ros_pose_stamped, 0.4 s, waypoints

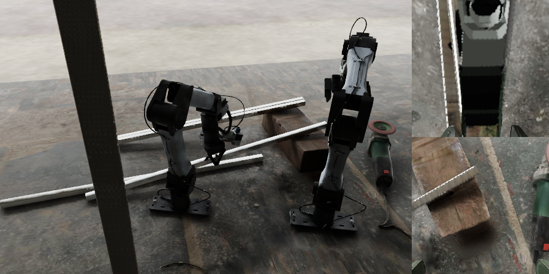R 272 -278 306, 47 -2 -88, -1 -100 2, 92. L 199 143 68, 3 -11 -99, -89 -45 2, 47. Camera -855 15 836, 84 13 -53, 15 -99 0
right_pose: {position: {x: 0.2723, y: -0.2778, z: 0.3059}, orientation: {x: 0.971, y: -0.004, z: 0.240, w: 0.009}}
right_gripper: {position: 0.0922}
left_pose: {position: {x: 0.1995, y: 0.1433, z: 0.0681}, orientation: {x: 0.851, y: -0.522, z: 0.041, w: 0.037}}
left_gripper: {position: 0.0475}

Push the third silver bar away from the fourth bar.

right_pose: {position: {x: 0.2724, y: -0.2778, z: 0.3061}, orientation: {x: 0.971, y: -0.004, z: 0.241, w: 0.009}}
left_pose: {position: {x: 0.2424, y: 0.1579, z: 0.1276}, orientation: {x: 0.851, y: -0.522, z: 0.044, w: 0.037}}
left_gripper: {position: 0.0361}
